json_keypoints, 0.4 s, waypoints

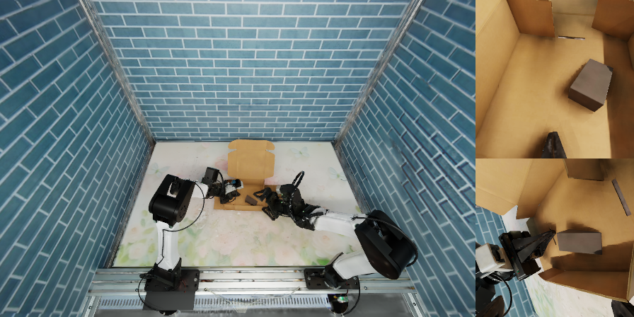R 291 -48 88, 49 66 -57, -35 -45 -82, 91. L 368 53 15, 15 -81 -57, -99 -16 -4, 0. Camera -121 66 888, 64 -1 -77, -1 -100 1
{"right": {"points": [232.0, -126.8, 156.7, 310.3, -22.7, 133.8, 270.9, -72.4, 42.6]}, "left": {"points": [350.0, 149.6, 83.8, 358.0, 51.1, 15.0, 377.8, 54.3, 15.7]}}

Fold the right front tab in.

{"right": {"points": [222.0, -142.3, 149.1, 292.5, -31.7, 130.1, 258.5, -83.1, 36.3]}, "left": {"points": [343.5, 153.6, 64.0, 350.2, 61.0, -12.6, 369.8, 64.6, -12.7]}}
